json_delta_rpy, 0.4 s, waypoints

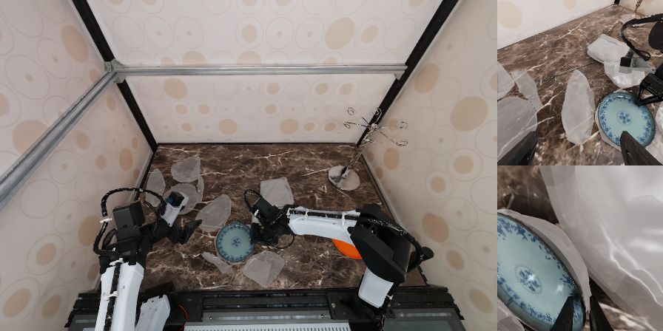R 205 32 19, -1 40 -91, -1 -91 -40, 13. L 235 245 191, 65 -57 -50, -65 -76 0, 83. Camera -58 62 795, 64 -1 -77, -1 -100 1

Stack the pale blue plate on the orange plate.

{"right": {"position": {"x": 0.1, "y": 0.7, "z": 1.9}, "rotation": {"roll": -0.4, "pitch": 0.4, "yaw": 0.4}, "grip": 0.00}, "left": {"position": {"x": 0.3, "y": -0.3, "z": 0.8}, "rotation": {"roll": -0.1, "pitch": -0.2, "yaw": -0.1}, "grip": 0.83}}
